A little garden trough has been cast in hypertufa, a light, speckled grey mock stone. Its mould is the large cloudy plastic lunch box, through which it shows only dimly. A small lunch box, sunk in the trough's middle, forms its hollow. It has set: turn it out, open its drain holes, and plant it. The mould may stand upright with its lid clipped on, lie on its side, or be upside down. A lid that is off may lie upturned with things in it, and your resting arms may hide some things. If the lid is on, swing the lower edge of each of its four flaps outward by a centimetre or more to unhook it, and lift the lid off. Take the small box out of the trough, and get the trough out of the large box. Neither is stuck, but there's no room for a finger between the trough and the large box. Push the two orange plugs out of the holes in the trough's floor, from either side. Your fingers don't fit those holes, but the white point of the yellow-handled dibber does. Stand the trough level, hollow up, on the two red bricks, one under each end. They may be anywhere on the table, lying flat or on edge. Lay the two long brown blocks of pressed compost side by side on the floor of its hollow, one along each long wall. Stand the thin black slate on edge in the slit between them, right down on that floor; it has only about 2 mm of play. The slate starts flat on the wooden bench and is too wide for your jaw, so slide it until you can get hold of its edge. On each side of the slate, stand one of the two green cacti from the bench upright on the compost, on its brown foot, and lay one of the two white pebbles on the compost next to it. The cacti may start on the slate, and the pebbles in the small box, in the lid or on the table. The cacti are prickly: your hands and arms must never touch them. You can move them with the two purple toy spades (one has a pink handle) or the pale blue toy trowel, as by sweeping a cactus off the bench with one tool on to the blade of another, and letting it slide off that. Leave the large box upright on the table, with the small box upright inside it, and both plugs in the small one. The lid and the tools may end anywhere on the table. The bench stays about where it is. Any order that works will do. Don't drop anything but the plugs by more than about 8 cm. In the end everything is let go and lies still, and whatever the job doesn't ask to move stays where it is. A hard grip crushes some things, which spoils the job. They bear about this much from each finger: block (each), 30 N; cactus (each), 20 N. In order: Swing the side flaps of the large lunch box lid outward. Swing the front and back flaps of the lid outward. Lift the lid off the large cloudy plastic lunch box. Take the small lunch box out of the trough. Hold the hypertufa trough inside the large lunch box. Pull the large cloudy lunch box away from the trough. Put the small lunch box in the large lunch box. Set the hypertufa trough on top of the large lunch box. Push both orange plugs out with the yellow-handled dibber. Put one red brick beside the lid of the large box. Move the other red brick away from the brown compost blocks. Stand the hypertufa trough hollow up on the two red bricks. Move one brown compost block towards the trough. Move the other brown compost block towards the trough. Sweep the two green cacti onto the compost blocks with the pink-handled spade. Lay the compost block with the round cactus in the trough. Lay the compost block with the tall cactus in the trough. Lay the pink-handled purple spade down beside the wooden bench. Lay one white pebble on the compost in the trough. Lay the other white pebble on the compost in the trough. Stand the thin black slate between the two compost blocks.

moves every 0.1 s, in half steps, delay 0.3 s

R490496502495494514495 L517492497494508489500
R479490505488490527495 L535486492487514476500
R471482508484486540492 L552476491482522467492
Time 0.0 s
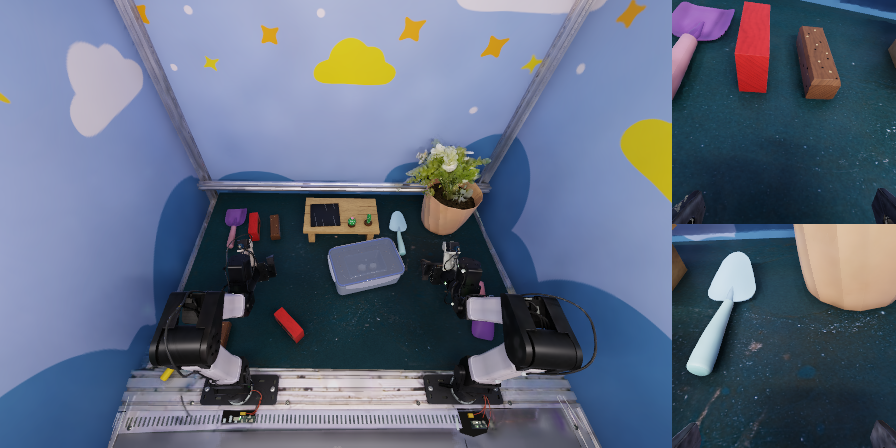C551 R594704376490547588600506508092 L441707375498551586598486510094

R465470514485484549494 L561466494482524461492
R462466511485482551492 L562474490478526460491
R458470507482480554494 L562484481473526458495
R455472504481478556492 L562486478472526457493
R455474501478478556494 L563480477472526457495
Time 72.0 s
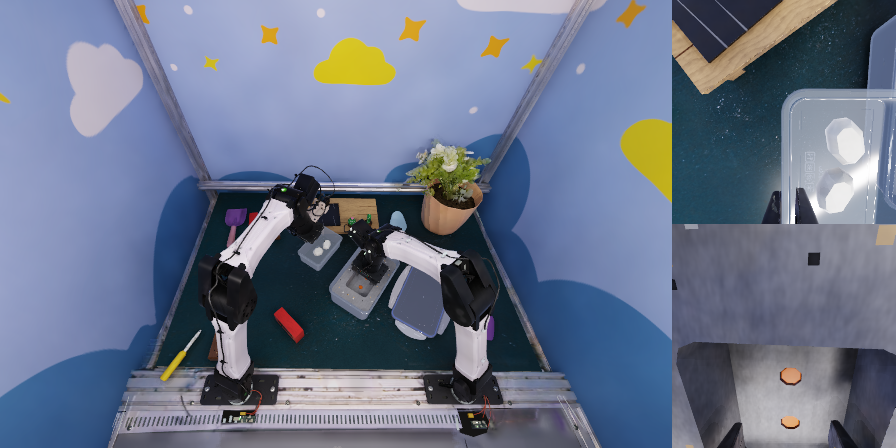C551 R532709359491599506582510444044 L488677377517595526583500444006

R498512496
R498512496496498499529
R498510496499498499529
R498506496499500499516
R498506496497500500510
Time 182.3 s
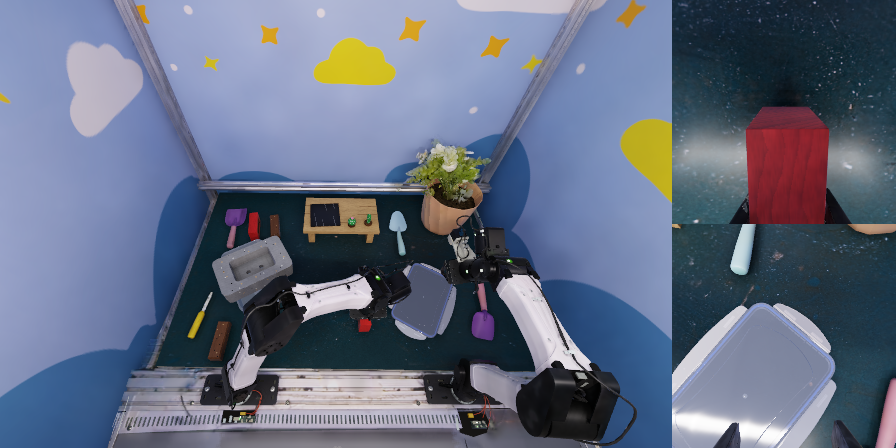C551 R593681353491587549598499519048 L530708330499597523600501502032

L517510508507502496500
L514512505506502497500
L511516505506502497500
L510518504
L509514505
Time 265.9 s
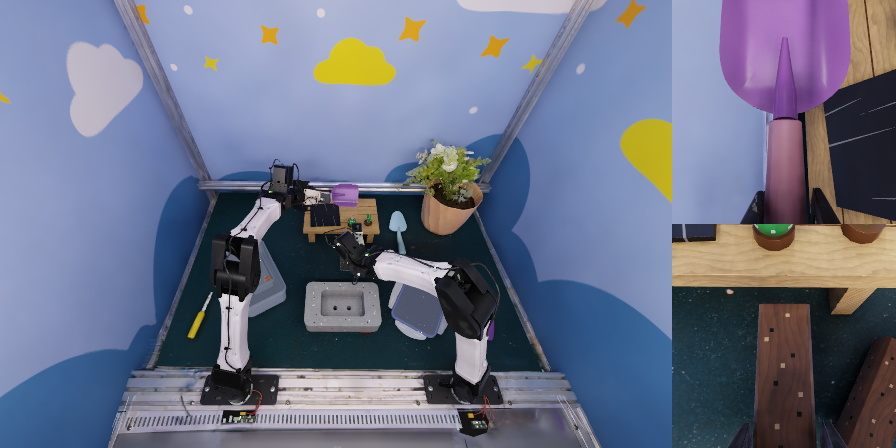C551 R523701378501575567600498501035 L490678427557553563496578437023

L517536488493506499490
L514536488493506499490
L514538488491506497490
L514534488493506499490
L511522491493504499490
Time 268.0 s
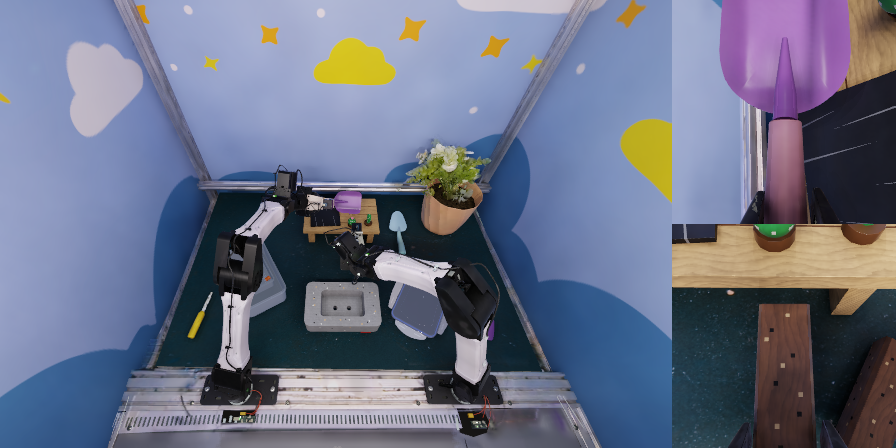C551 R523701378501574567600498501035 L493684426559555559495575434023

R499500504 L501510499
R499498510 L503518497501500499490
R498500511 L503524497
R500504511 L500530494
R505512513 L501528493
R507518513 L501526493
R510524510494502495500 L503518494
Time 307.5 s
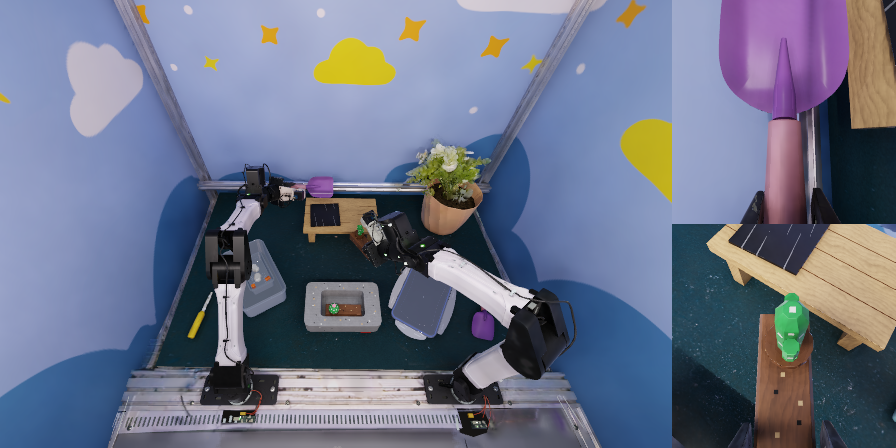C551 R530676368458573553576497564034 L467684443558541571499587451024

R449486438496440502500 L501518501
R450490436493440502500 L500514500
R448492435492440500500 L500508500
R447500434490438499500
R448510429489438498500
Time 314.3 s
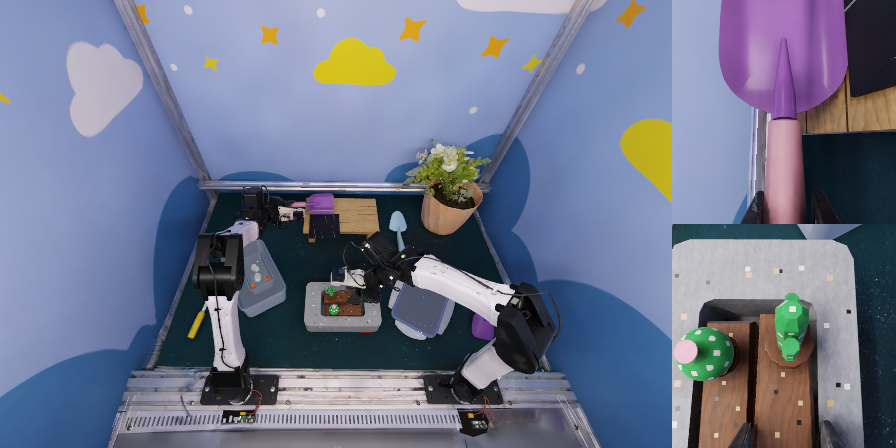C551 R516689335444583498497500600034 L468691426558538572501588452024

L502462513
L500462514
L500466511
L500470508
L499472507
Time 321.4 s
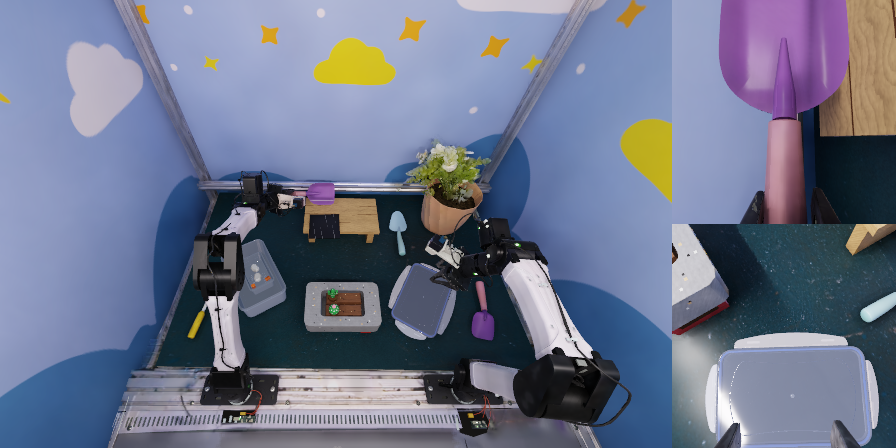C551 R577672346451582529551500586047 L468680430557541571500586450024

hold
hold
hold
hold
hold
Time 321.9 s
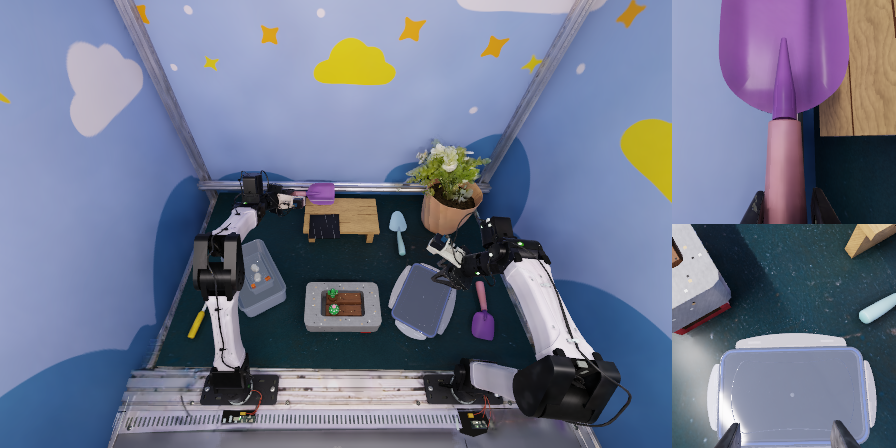C551 R577671345451582529551500586047 L468680430557541571500586450024

L490486502493488493490
L483474503487476485490
L476460505481466479490
L472450507480460478490
L472450504477458475490
L472454501474456475490
L476470491472456474490
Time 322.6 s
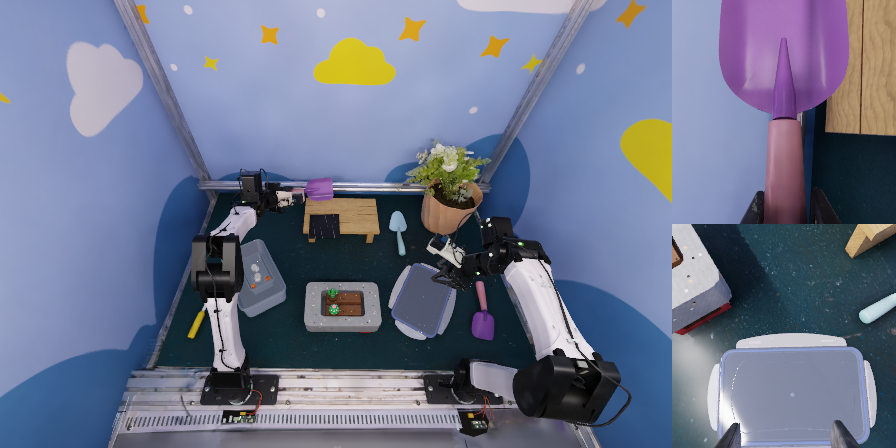C551 R577671345451582529551500586047 L465674430551542575515582445024

L477482484471456475490
L480508478471456475490
L482530475469454474490
L485558475469454474490
L488576478467454474490
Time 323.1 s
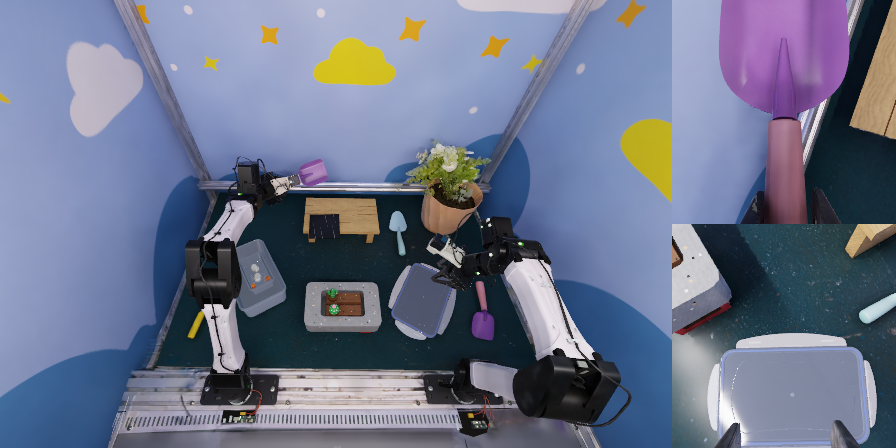C551 R577671345451582529551500586047 L462666429540544580538572442024

L488580483469454474490
L487572488474454475490
L486566489474452475490
L484562491477452475490
L486564492477452475490
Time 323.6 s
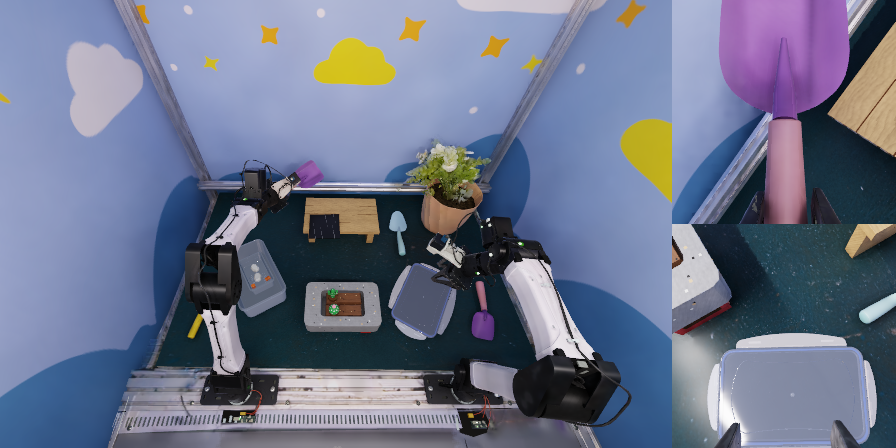C551 R577671345451582529551500586047 L462675424528553580563553443024

L486576489472452477490
L486582489471454478490
L486592489470454477490
L486602489467454477490
L486612492465452478490
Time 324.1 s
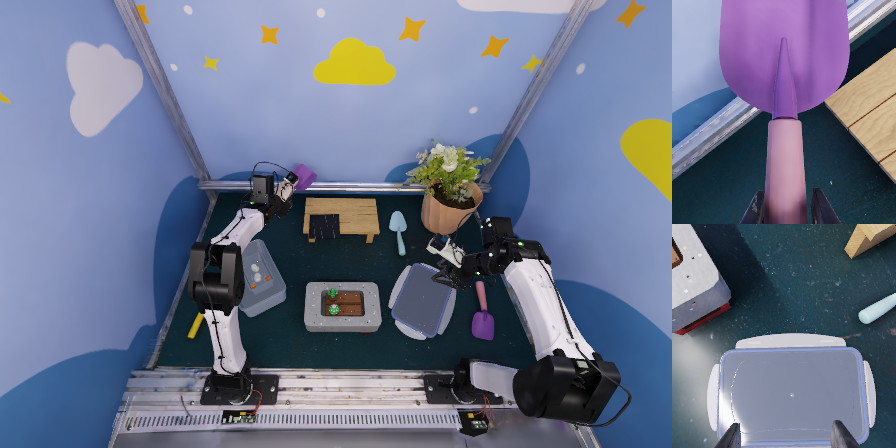C551 R577671345451582529551499586047 L461680423516559579583535457024

L487618491465454478490
L487614493465454478490
L487610493468454478490
L486608495470454480490
L487592493477464487490
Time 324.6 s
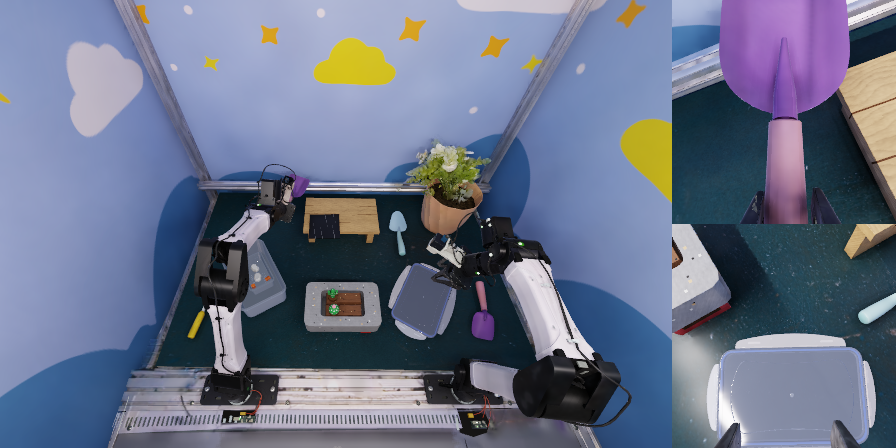C551 R577671345451582529551499586047 L461692421508569572596514475024

L488590492478472491490
L490584493483478495490
L488588492481480496490
L486594489482484502490
L485598486482488505490
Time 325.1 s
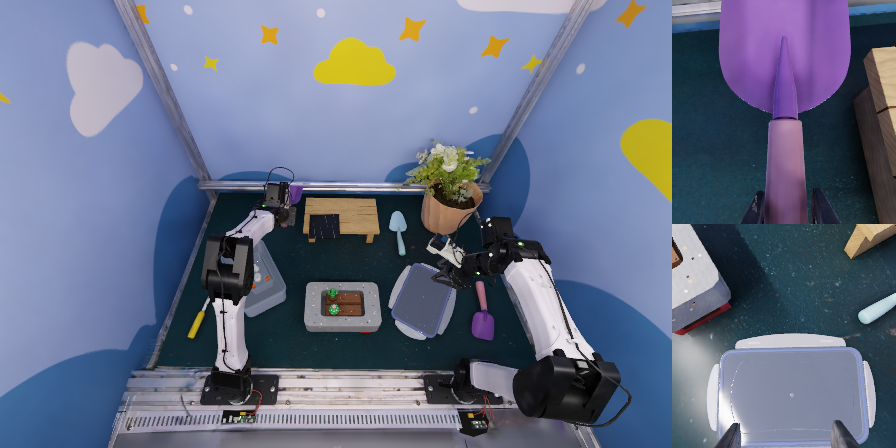C551 R577671345451582530551499586047 L461700421505574567600500492024

L484600485480490506490
L483600484480492506490
L482600478479494508490
L482602475479494508490
L482604475479494508490
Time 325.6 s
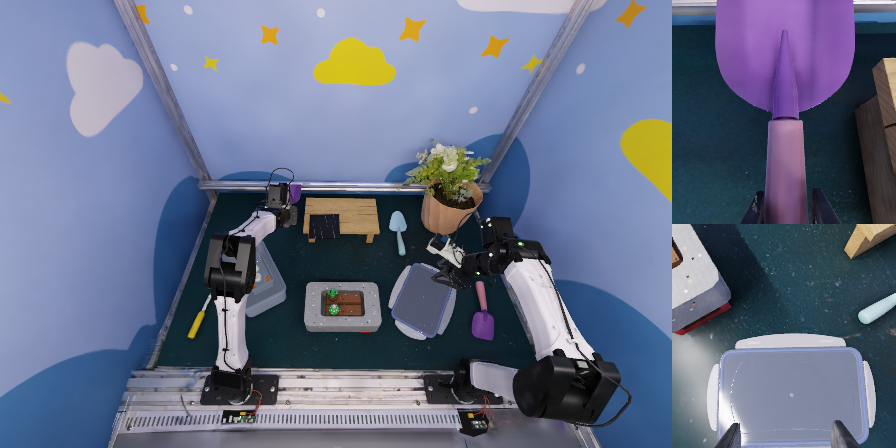C551 R577671345451582530551499586047 L461702423504573568600497497024

L482606472478494509490
L484604471478496509490
L482602469476496508490
L483600468476496508524
L483598468476496508524
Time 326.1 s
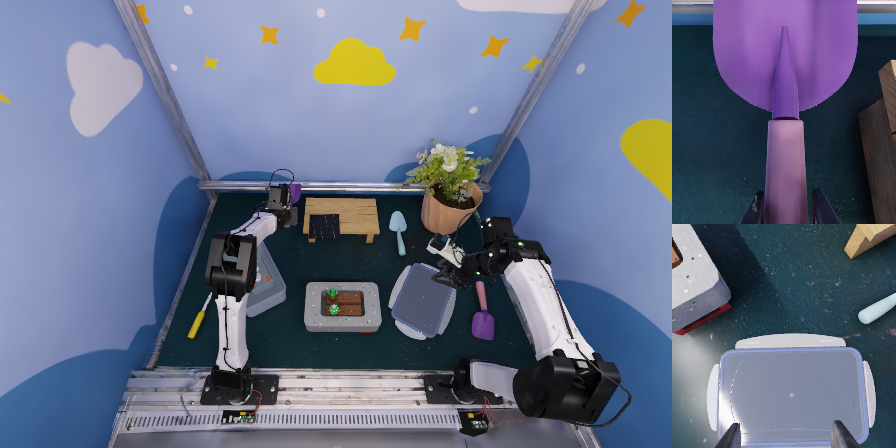C551 R577671345451582530551499586047 L461704424504573569600497497024

L483596468476496508516
L484586471479496508500
L484572476482496508500
L488542483489496506500
L493512496
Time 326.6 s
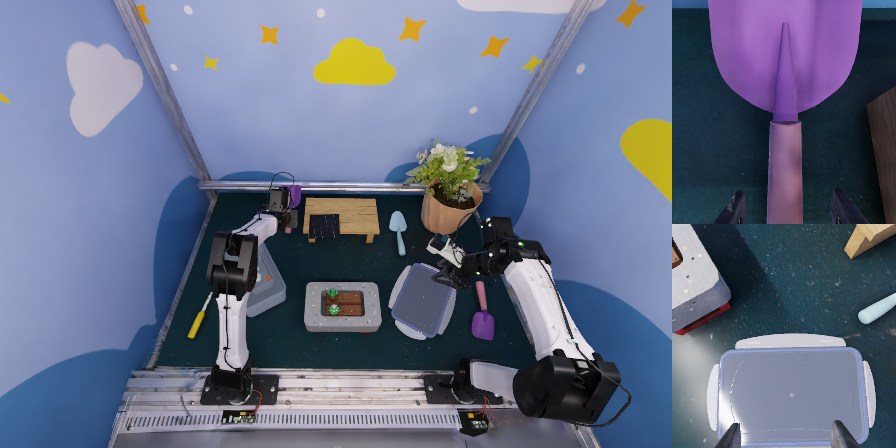C551 R577671345451582530551499586047 L461711422503576565600498498046

L497494503
L499490504
L502492504
L502492504
L502492504
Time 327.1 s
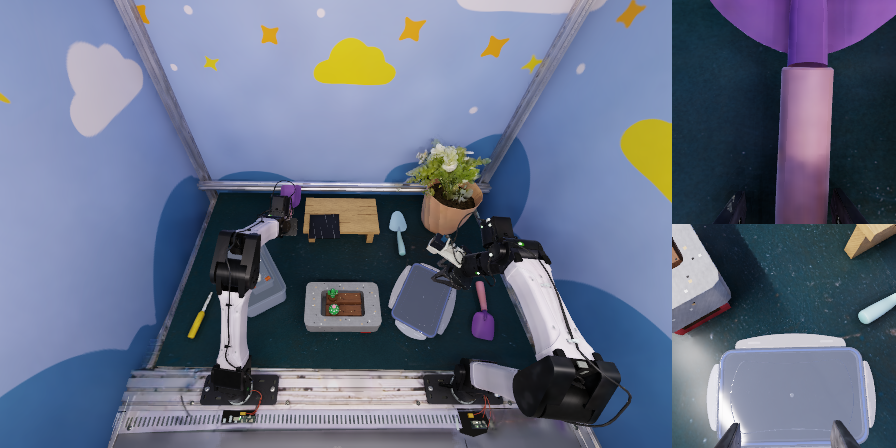C551 R577671345451582530551499586047 L459717420500580560600501499046

L502492504
L502492504
L502492504
L502492504
L502492504
L502492504
L502492504
L500492503
L500492503
L500492503
L502494504
L502494504
L502494504
L500494503
L500494503
L500494503
L501494501
L501494501
L501496501
L501496501
L504490504503502500500
L506484505506502500500
L509478508507504498500
L512472508510504498500
L510476507508504500500
L510484504506504500500
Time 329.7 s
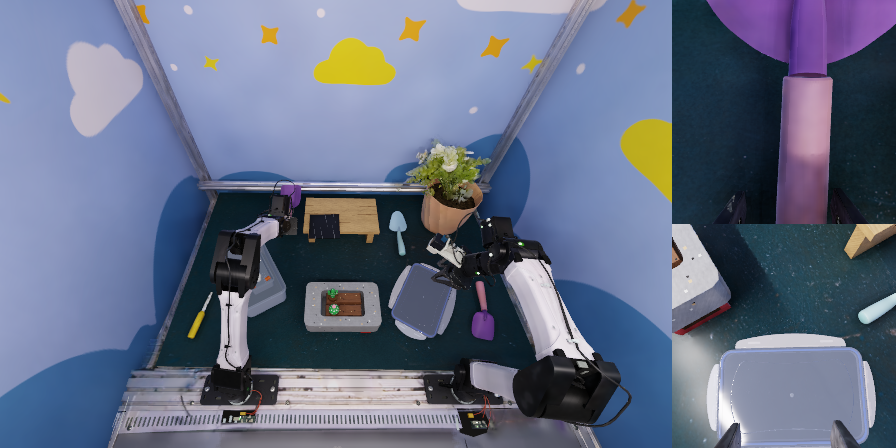C551 R577671345451582530551499586047 L459716421500579561600500500046

L508494500503504500491
L510500495500504500491
L508502494500504500482
L508502494499504501482
L507502496499504501482
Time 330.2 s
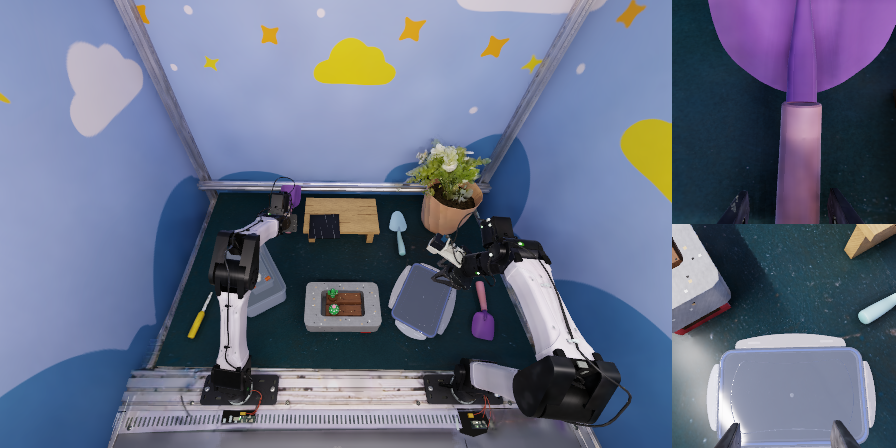C551 R577671345451582530551499586047 L460713422500576565600500500035

L505504494499502501484
L503504494499500501491
L500504494499500501491
L498504496499500499491
L497504497
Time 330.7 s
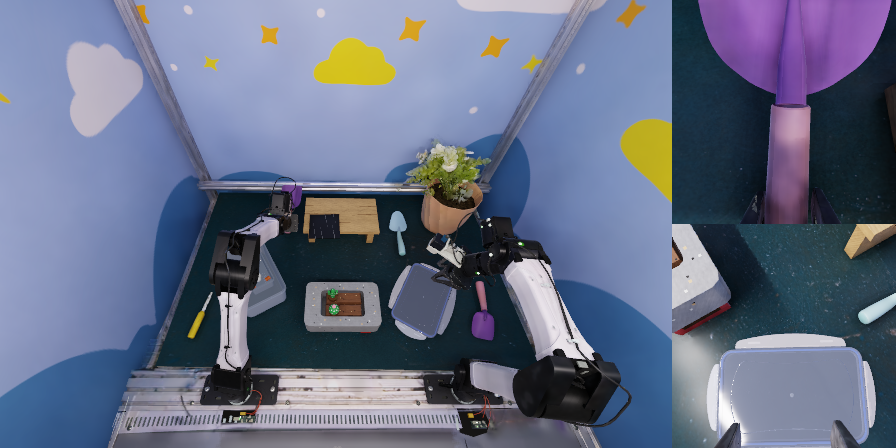C551 R577671345451582530551499586047 L461713422501576565600500498024

hold
L499502499
L499502499
L497502500
L496502499
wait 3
L501500484
L502496469
L500496459497500500490
L500494462
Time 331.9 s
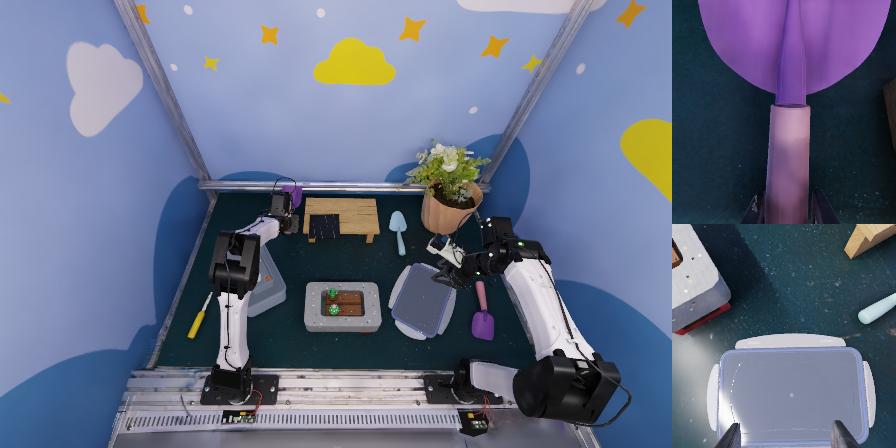C551 R577671345451582530551499586047 L461713421502576565600500498024

L502496469489498500490
L503500473479496499490
L505506477470496500490
L506508479466496498490
L507514484473496499490
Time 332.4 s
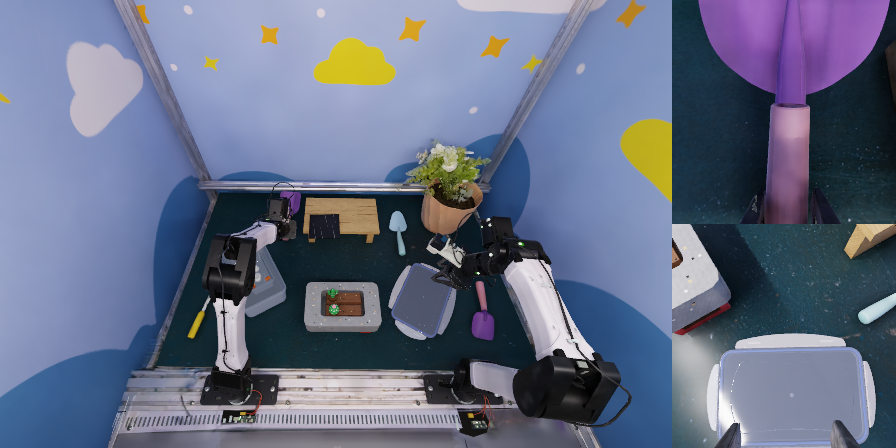C551 R577671345451582530551499586047 L460713413501580560600500498024

L504536481465496500490
L502554474456496500490
L504558479452496501490
L501554476450494500490
L498550476458494501490
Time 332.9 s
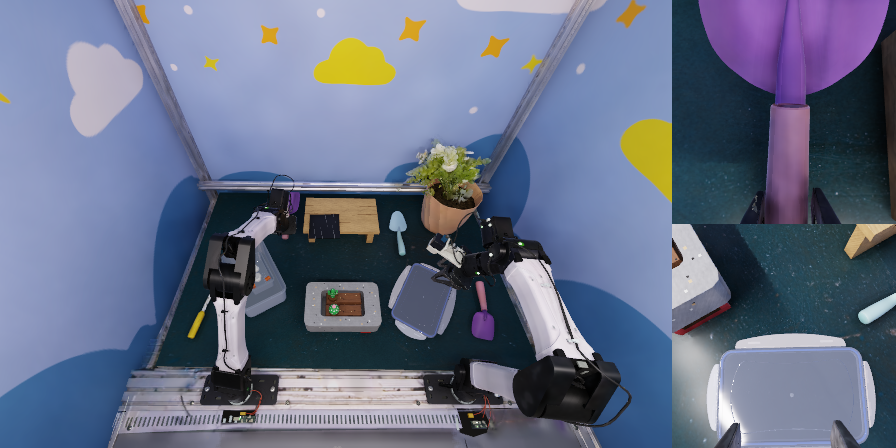C551 R577671345451582530551499586047 L460710412501588548600499500024

L496552472463496501490
L496550469470496502490
L496542475479498502490
L497534483484498502524
L497530492489498500524
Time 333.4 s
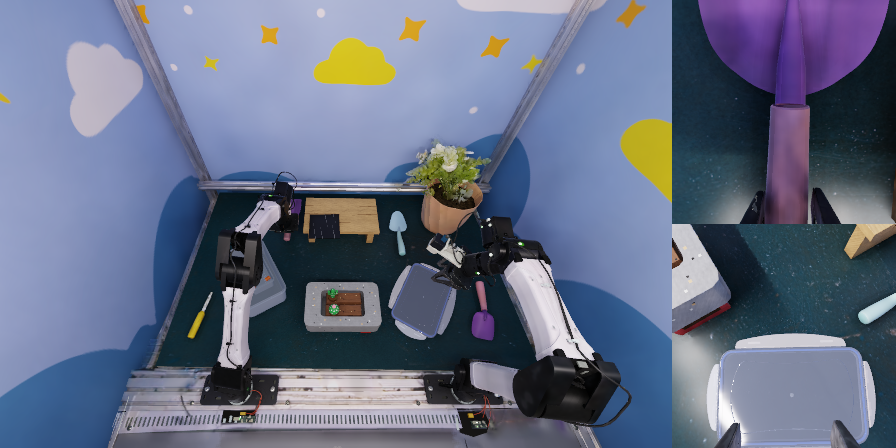C551 R577671345451582530551499586047 L461713411501595532600498502024

L497528494490498502516
L497528494490498502500
L498528493490498502500
L497524492492498500500
L498514493
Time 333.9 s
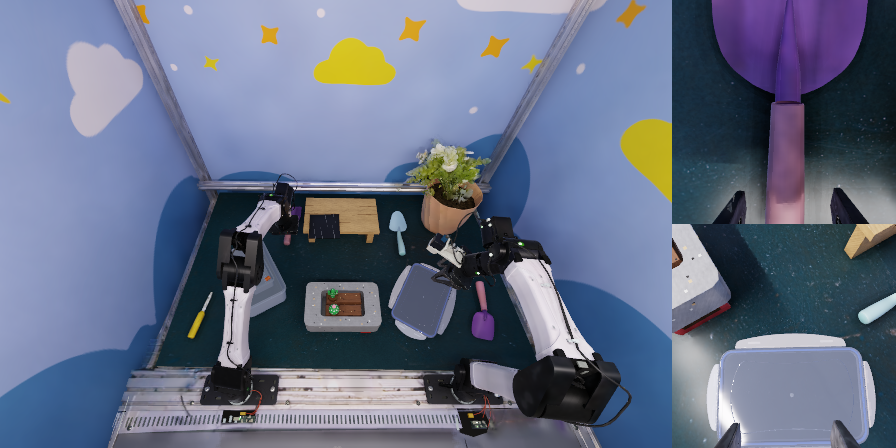C551 R577671345451582530551499586047 L461715410501596528600499503046

hold
hold
hold
hold
L500496503
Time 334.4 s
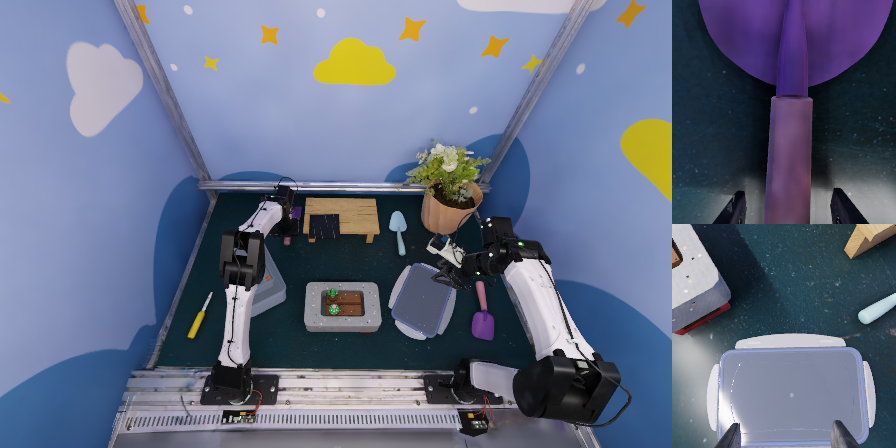C551 R577671345451582530551499586047 L461718409500597525600499503046

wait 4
L500462500
L497426497
L491390489501494501500
L484370476499486501500
L470360456496480502500
L459348445496476502500
L438354426497474503500
L421366415496472504500
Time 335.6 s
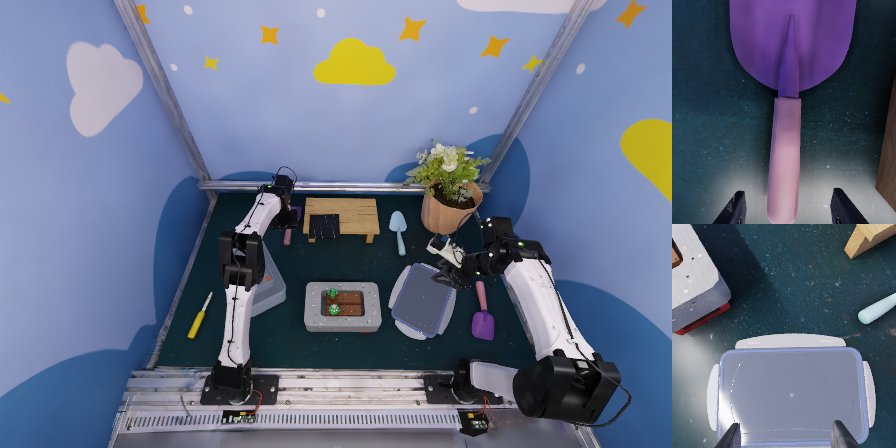C551 R577671346451582530551499586047 L461700409500597526600498508046

L416402408496474504495
L421434409495476506495
L429462414493480504500
L437486421496482504500
L438502423499482504500
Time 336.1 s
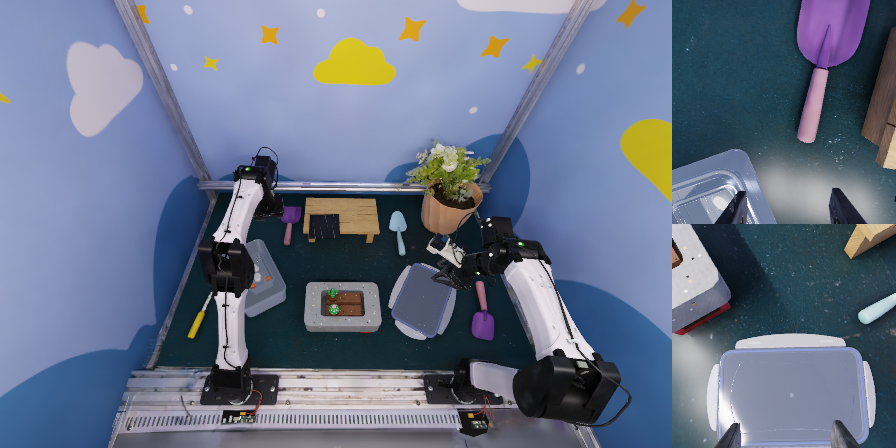C551 R577671346451582530551499586047 L449680397497597526597497522042

L441510428502482504500
L453522445507482504500
L463536454510484504500
L473548458510484504500
L481554471511486505500
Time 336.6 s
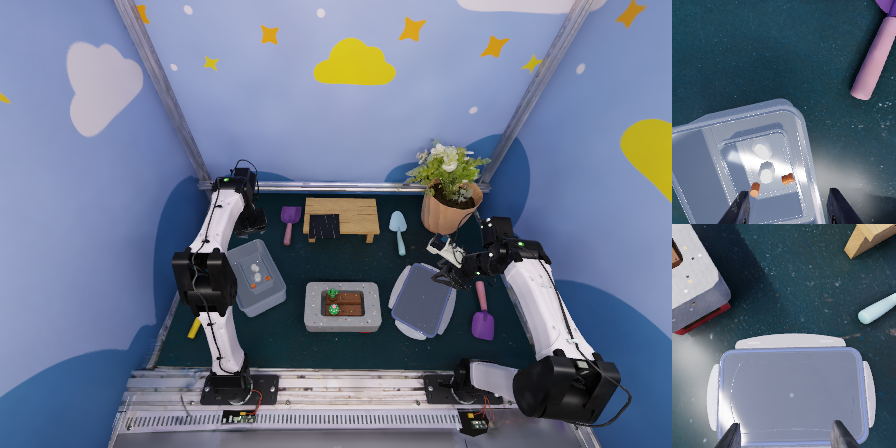C551 R577671346451582530551499586047 L439682381494598519594499533042

L487548488513488507500
L490540496514490505500
L492530500514492505500
L493522502511494505500
L494514503511496505500
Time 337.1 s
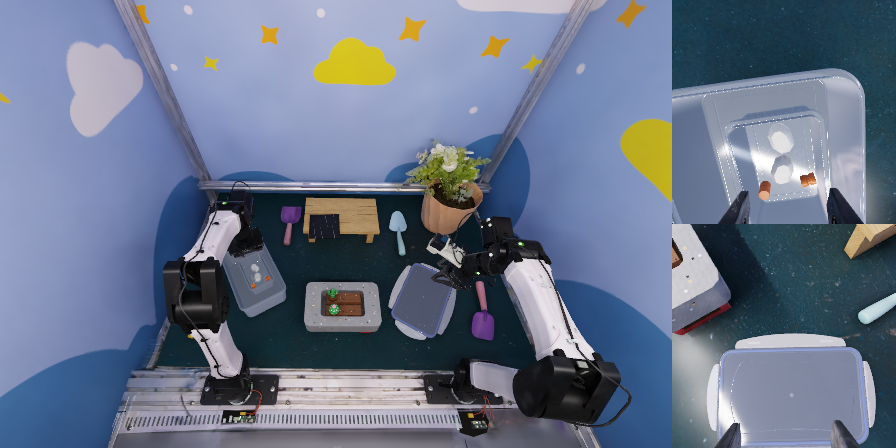C551 R577671346451582530551499586047 L437696373493598517592500540042

L493512504511498505500
L493512499509498505500
L493508499506498505500
L493506499506498505500
L493508499506498505500
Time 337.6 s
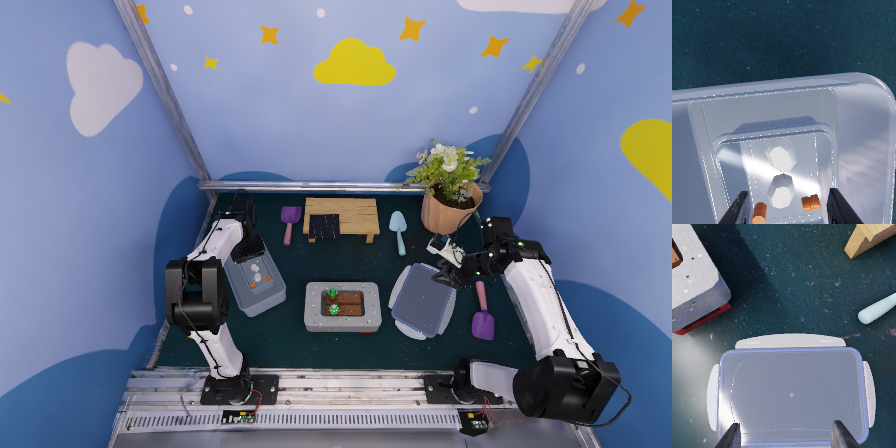C551 R577671346451582530551499586047 L437702373492598519591499542042

L493512493
L494508492
L494502495
L494498495
L494498495
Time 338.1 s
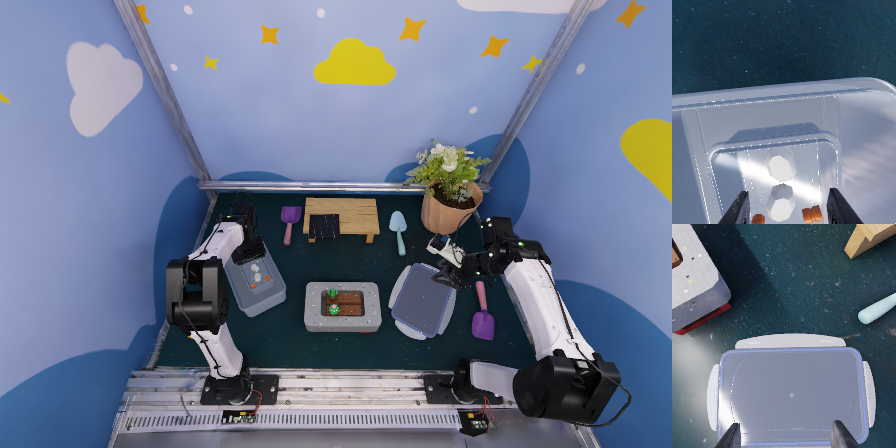C551 R577671346451582530551499586047 L437704373492597521591499543042

L494498492
L494498492
L496496493
L497492497
L499492501
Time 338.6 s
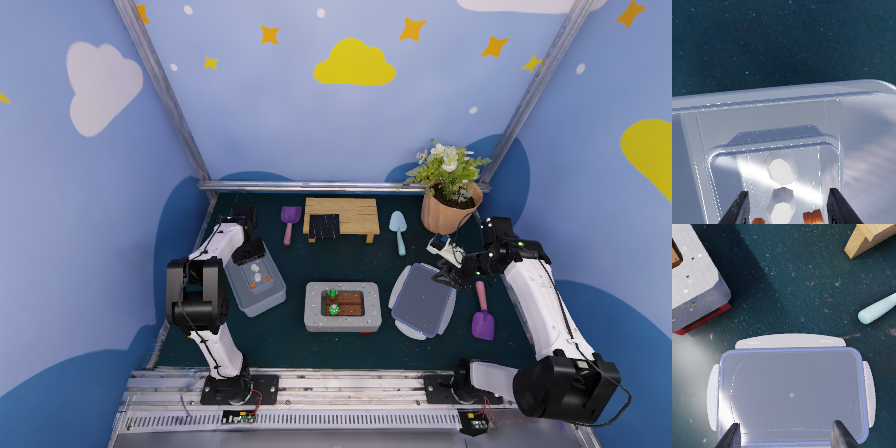C551 R577671346451582530551499586047 L436705373491597521590500543042

hold
hold
L501504499
hold
hold
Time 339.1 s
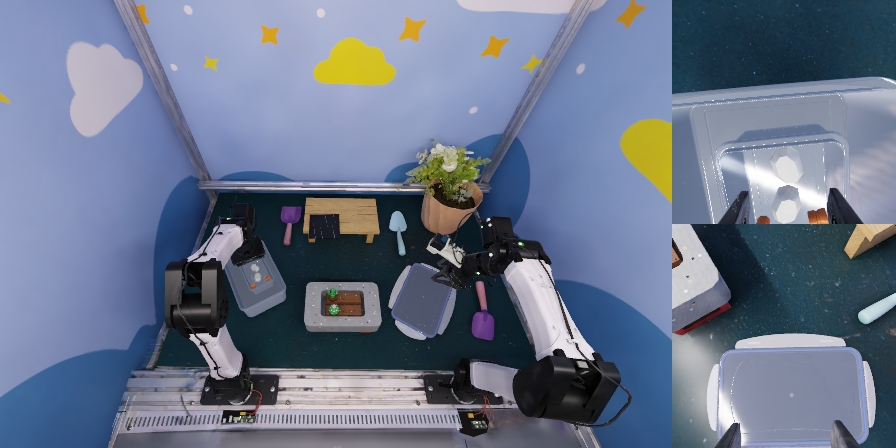C551 R577671346451582530551499586047 L435704373489597522590500543042

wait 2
L501520501506500503500
L501536501513500507500
L499538501514500505500
L498528511517500505500
L495514526519498504500
L495510526517498505500
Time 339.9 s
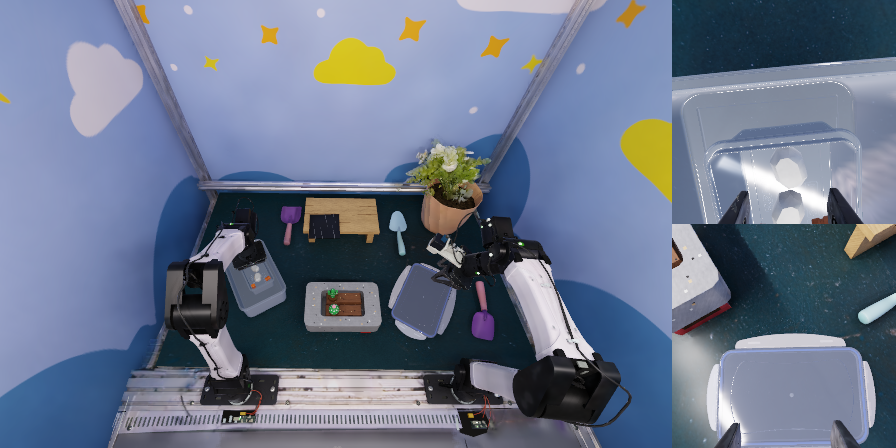C551 R577671346451582530551499586047 L436710369488597522591502542042

L496508521513500504500
L498510514509500503500
L498512511506500503500
L497516509
L497520506
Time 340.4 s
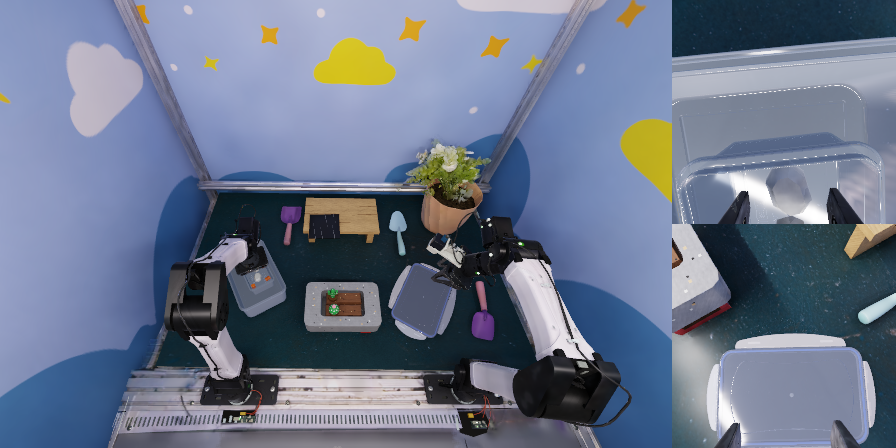C551 R577671346451582530551499586047 L436713372486595529590500543042

L499518504
L497516503
L497514500
L497514500
L497514500497500500495
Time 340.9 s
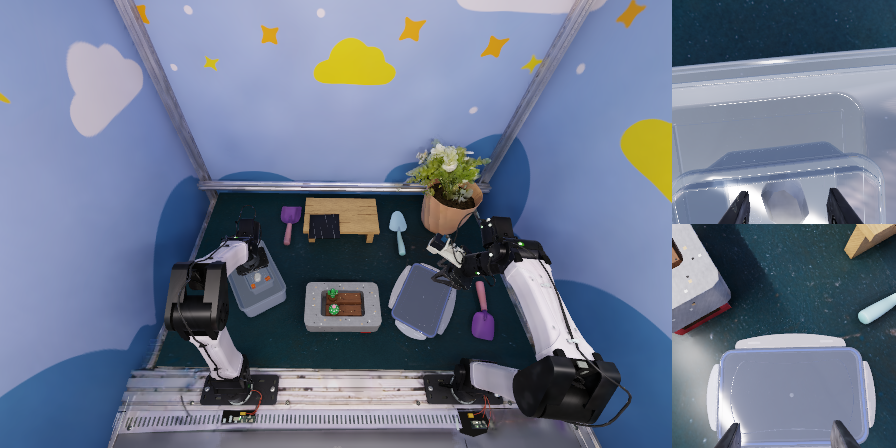C551 R577671346451582530551499586047 L436714373486594532590499543042

L499514499497500500495
L499514499497500500492
L497512497497500500492
L499506499497500500492
L497502500500500500492
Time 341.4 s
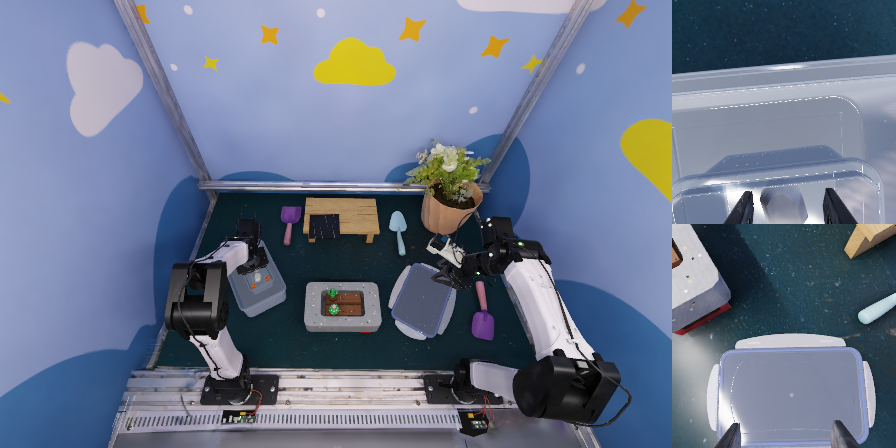C551 R577671346451582530551499586047 L436716373486594532590500543033

L497500500500500500492
L499500501500500500492
L500500500500500500495
L500500500500500500495
L500500500500500500506
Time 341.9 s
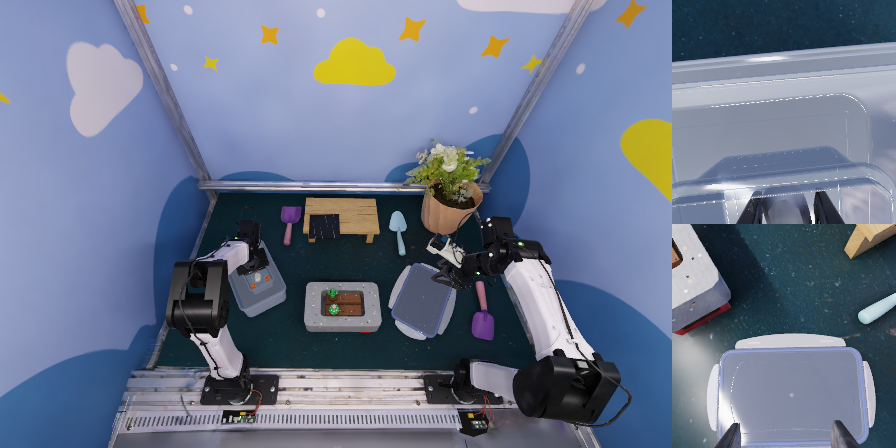C551 R577671346451582530551499586047 L436716373486594531590500543027

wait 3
L500466500
L500432500
L500398500
L502372504
L508366494504510501500
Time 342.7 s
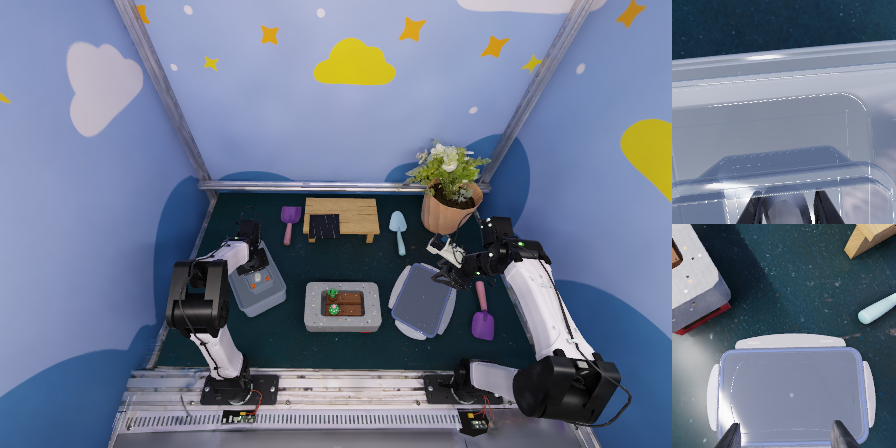C551 R577671346451582530551499586047 L436716372486595529590501543027

L516376480499520501500
L529392464492532503500
L544400456489544503500
L559406451490552502500
L566406447492554500500
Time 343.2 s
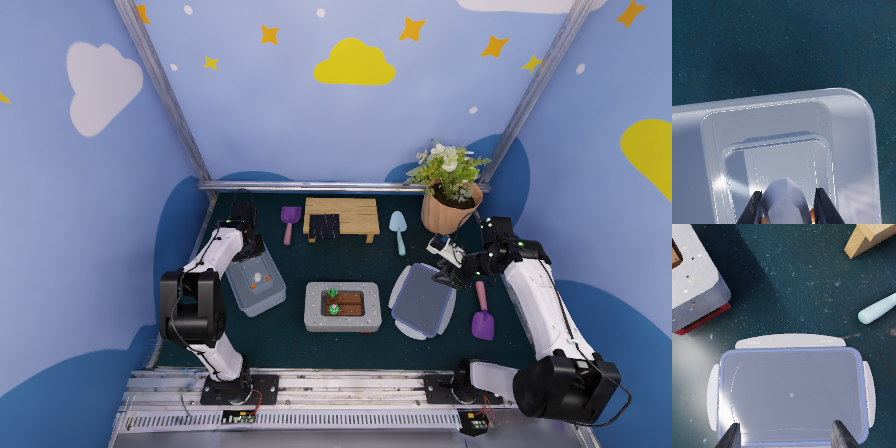C551 R577671346451582530551499586047 L436694374486594532593501538027

L570410445492554500500
L573414445492554500500
L576424442492554500500
L576430440493552502500
L554446449494538500500
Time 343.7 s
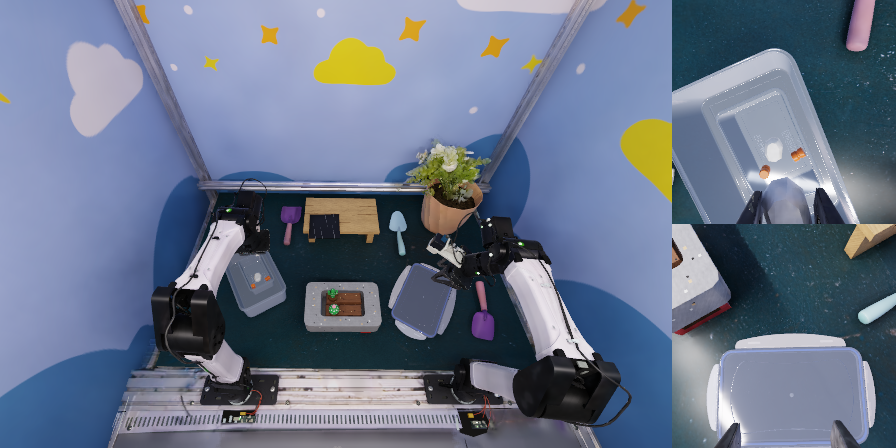C551 R577671346451582530551499586047 L448680367493595530600505507027

L554446452496538499500
L558446450496540499500
L550450459499532499500
L559450454499536499500
L561452450497538497500
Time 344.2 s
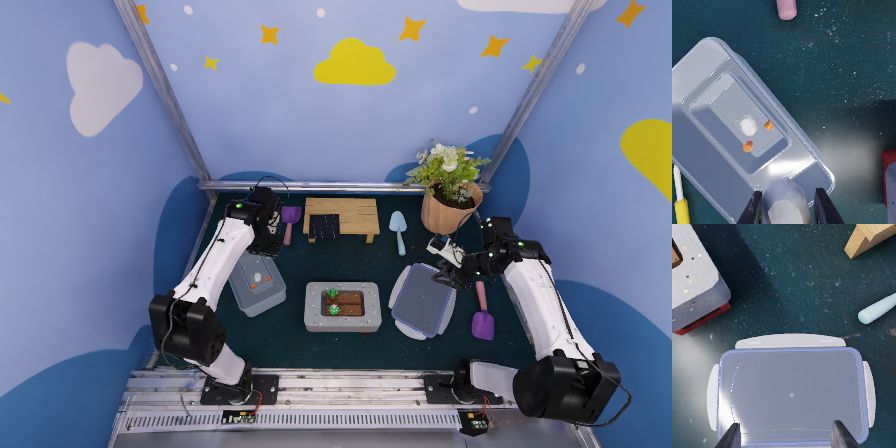C551 R577671346451582530551499586047 L459673360498597526598508480027

L550456456498532496500
L558458453497536497500
L561462450496538499500
L552464456499532499500
L558470456499534499500
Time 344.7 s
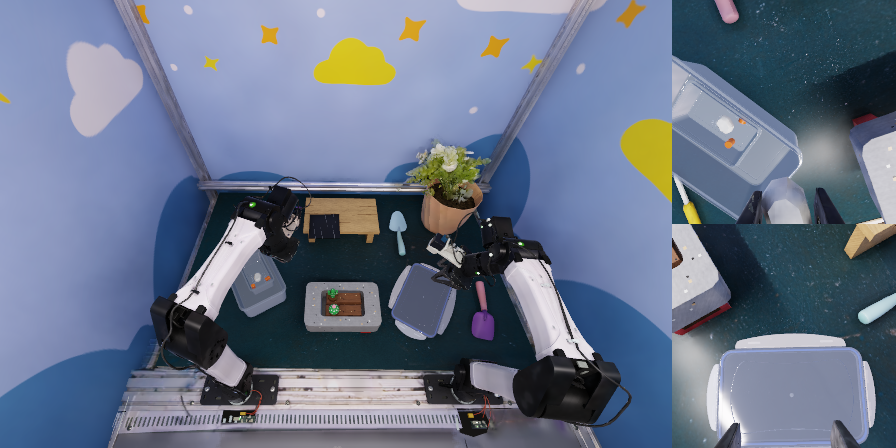C551 R577671346451582530551499586047 L472667353503597523590508457027

L561476453497536497500
L550478462498530496500
L560480460500534494500
L562484457500538494500
L553484464501530496500
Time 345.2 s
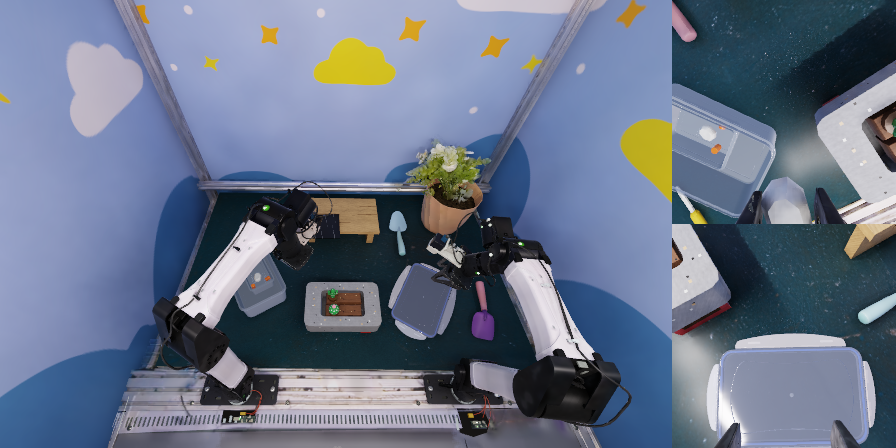C551 R577671346451582530551499586047 L483664346507597523579508439027

L564484458500536494500
L568486460500538494500
L557488466500532494500
L563494463497534494500
L568496463497536494500
